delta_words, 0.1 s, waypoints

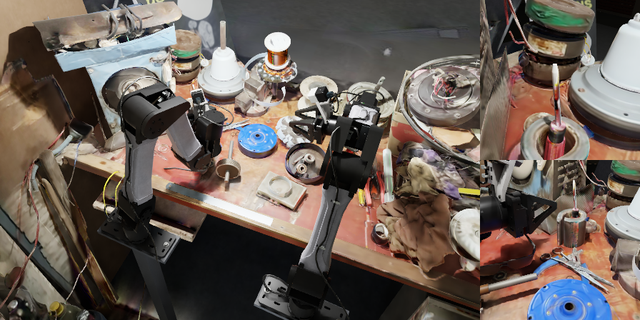R 161 822 840, -89 17 43, 44 2 90, 44. L -118 877 938, -23 11 97, 97 -11 24, 40. Camera 999, 0 77 64, 100 0 0

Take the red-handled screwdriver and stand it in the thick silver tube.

done
